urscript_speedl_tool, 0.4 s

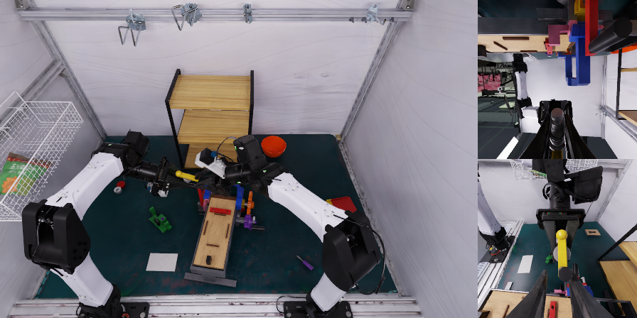R -116 608 442, -93 37 8, 7 -3 100, 31. L -164 629 453, 92 38 -6, 8 -5 100, 20. Camera 873, 0 75 66, 100 0 0

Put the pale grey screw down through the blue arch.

speedl(in_tool([0.002, 0.001, -0.001, 0.00, 0.00, 0.00]), a=5) # right
rq_move(169) # right
speedl(in_tool([0.001, 0.000, 0.000, 0.00, 0.01, 0.00]), a=5) # left
rq_move(255) # left
